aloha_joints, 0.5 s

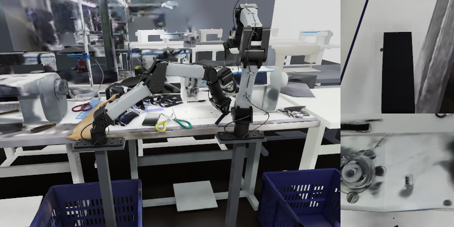R joints -12 76 98 -84 -5 -11, 272 -349 311, 49 0 -87, 2 -100 1, 85. L joints -76 150 141 -52 -4 -5, 159 -285 58, 18 -45 -88, -94 -34 -2, 19. Camera -914 86 510, 92 -8 -38, -9 -100 -1
[-1.325, 2.619, 2.457, -0.910, -0.063, -0.083, 0.21, -0.203, 1.321, 1.711, -1.460, -0.095, -0.196, 0.92]

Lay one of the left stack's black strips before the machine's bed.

[-1.332, 2.698, 2.482, -0.907, -0.037, -0.058, 0.18, -0.203, 1.321, 1.711, -1.460, -0.095, -0.196, 0.93]
